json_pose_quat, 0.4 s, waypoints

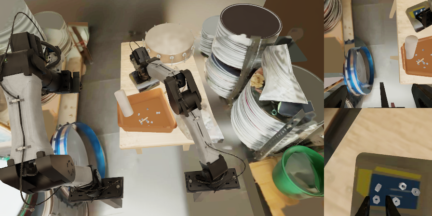R 542 49 34, 48 27 -83, 49 -87 0, 23. L 277 274 306, 47 -1 -88, 0 -100 2, 92. Camera -174 -29 833, 54 -3 -84, -7 -100 -1
{"right": {"position": [0.542, 0.049, 0.034], "rotation": [0.075, -0.926, -0.242, -0.281], "gripper": 0.023}, "left": {"position": [0.277, 0.274, 0.306], "rotation": [0.007, 0.971, 0.004, 0.240], "gripper": 0.092}}

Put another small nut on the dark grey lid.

{"right": {"position": [0.547, 0.048, 0.043], "rotation": [0.079, -0.922, -0.244, -0.289], "gripper": 0.024}, "left": {"rotation": [0.007, 0.971, 0.003, 0.240]}}
